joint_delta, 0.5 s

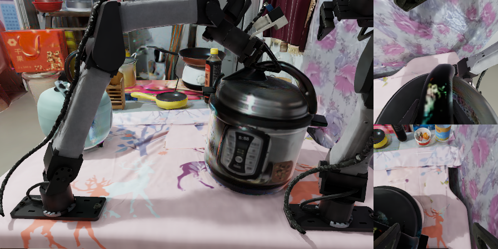R joints -18 64 104 -90 -12 -14, 207 -339 373, 66 0 -75, 0 -100 0, 93. L joints -57 118 122 -45 42 26, 199 -196 298, -26 -84 -48, -96 26 7, 40. Camera -467 -2 437, 91 4 -41, 4 -100 1

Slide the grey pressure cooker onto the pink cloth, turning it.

L484398375596287326460
